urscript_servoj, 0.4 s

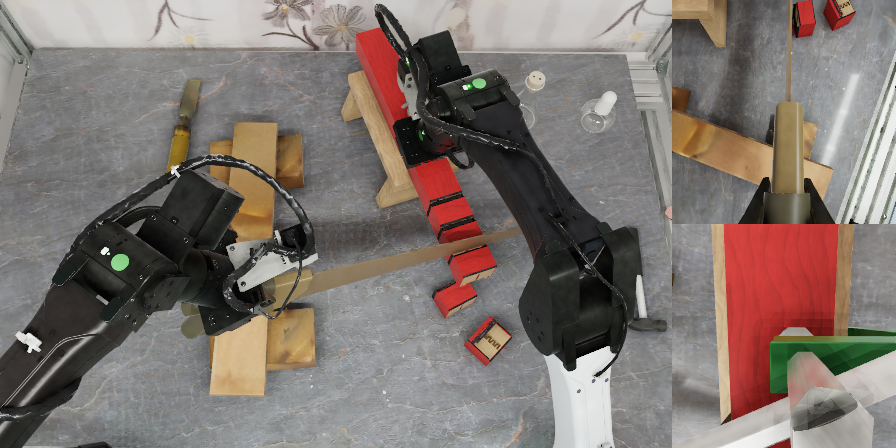R joints 21 130 122 -62 1 2, 487 -117 124, 31 11 -94, 33 -94 0, 50. L joints -35 78 78 -66 16 33, 228 96 226, 16 -43 -89, -94 -34 0, 24. Camera -1 -1 958, 40 1 -92, 1 -100 -1
servoj([0.3711, 2.2692, 2.1310, -1.0853, 0.0091, 0.0311]) # right
rq_move(118) # right
servoj([-0.6127, 1.3696, 1.3648, -1.1597, 0.2756, 0.5722]) # left
rq_move(189) # left

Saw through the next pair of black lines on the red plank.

servoj([0.3704, 2.2796, 2.1244, -1.0794, 0.0100, 0.0343]) # right
rq_move(231) # right
servoj([-0.8299, 1.7720, 1.6133, -0.9620, 0.1770, 0.3219]) # left
rq_move(255) # left
